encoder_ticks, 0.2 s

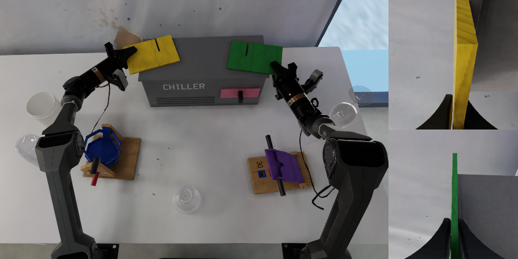R joints -1 125 -68 -31 -57 109, 566 -246 167, 93 37 0, 0 0 -100, 5. L joints 11 150 -121 74 -62 29, 642 222 169, 68 -74 0, 1 1 -100, 5. Camera 6 -18 852, 44 4 -90, 1 -100 -4
2034,3471,1278,1693,1401,3292,5,2167,3751,677,2886,1342,2378,5

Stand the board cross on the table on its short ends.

2033,3465,1280,1692,1401,3296,0,2169,3748,683,2882,1341,2378,0
